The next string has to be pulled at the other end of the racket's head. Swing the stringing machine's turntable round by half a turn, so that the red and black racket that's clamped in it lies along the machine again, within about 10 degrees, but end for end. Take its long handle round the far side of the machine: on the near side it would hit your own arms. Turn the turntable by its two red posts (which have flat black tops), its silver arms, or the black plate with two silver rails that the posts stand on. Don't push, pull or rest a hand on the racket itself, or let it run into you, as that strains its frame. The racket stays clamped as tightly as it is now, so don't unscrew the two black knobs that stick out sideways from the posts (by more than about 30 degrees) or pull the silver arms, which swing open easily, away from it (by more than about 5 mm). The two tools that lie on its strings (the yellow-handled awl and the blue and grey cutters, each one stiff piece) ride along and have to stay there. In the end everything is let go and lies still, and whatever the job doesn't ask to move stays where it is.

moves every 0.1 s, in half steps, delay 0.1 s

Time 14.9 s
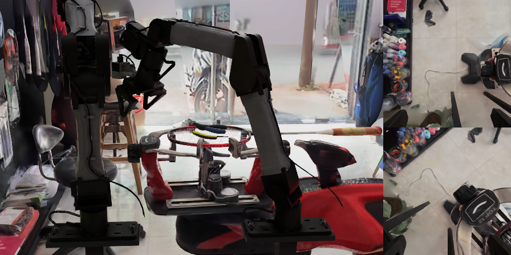C516 R461575554464590526558500582091 L429558556496587548600501507092

R500504500
R500504500
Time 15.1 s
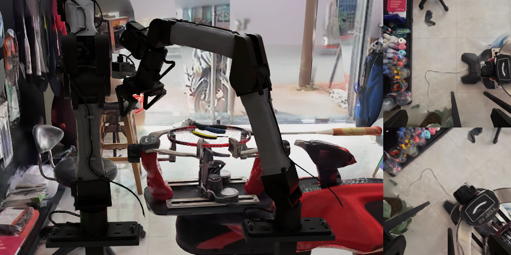C516 R461575554464590526558500582091 L429558556496587548600501507092

done
